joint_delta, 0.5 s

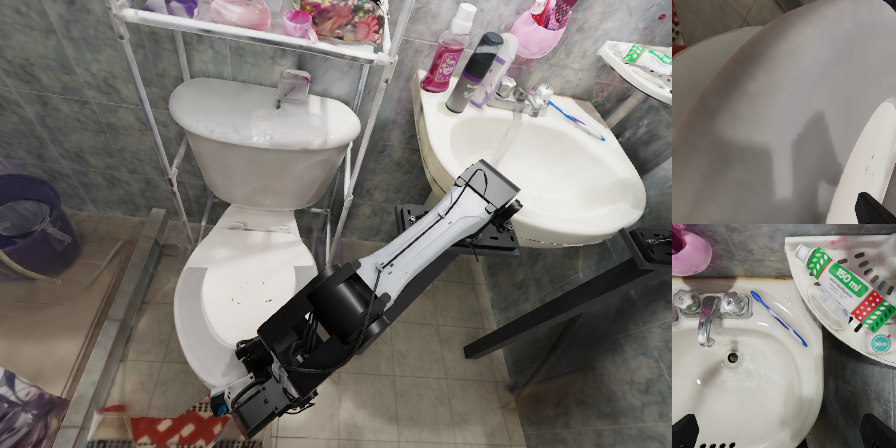R joints 15 77 99 -84 8 14, 276 -181 314, 47 -1 -88, -2 -100 0, 95. L joints 129 191 99 12 41 -1, -144 582 -369, 43 51 -74, 64 40 65, 82. Camera -314 519 449, 56 -14 -81, -1 -99 17

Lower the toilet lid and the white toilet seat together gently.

L495574619386521504505
